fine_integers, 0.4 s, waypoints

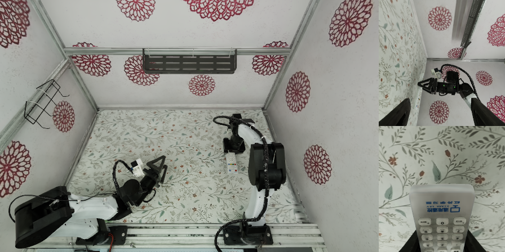R 372 -277 64, 7 6 -100, 0 -100 -6, 49. L 245 50 180, 85 -53 -2, 2 0 100, 76. Camera -127 -62 887, 64 0 -77, 0 -100 0
37164,-27652,6419,-30769,26,-1003,4877,24515,5048,18032,14361,8032,7795,7574

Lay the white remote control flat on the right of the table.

35549,-28583,3091,-31355,29,49,662,24517,5045,18014,14367,8033,7795,7574
